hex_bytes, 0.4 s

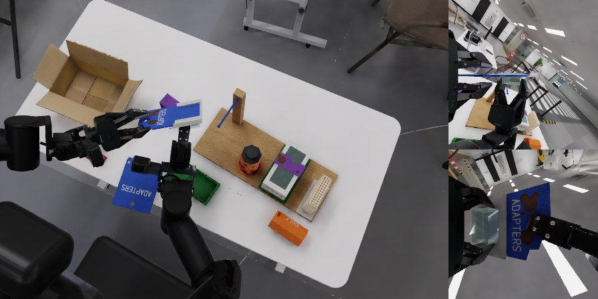R -100 1034 410, 17 -70 69, 6 -70 -71, 68. L -205 1031 410, 90 17 39, 17 71 -69, 30. Camera 1340, 0 95 31, 100 0 0

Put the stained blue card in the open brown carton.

800800800800800800BD27F98017FD7EE7EC80CFFF
